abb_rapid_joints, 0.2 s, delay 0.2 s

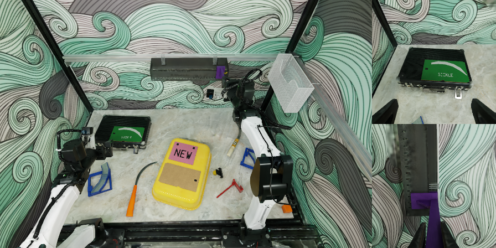R joints 3 103 93 7 -11 -90, 570 -235 389, 96 26 -5, 6 0 100, 16. L joints 6 53 39 -10 5 2, 338 324 228, 91 1 -42, 0 -100 -1, 91. Camera -126 -55 908, 64 0 -77, -1 -100 0
T_ROB_R: MoveAbsJ [3.0,103.2,93.3,6.8,-11.4,-90.3], vmax, fine, tool0;
T_ROB_R: g_MoveTo 16.3;
T_ROB_L: MoveAbsJ [6.3,53.5,39.4,-10.1,4.8,2.5], vmax, fine, tool0;
T_ROB_L: g_MoveTo 91.0;

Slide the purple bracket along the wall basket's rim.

T_ROB_R: MoveAbsJ [2.9,102.2,96.9,4.3,-11.5,-90.4], vmax, fine, tool0;
T_ROB_R: g_MoveTo 0.0;
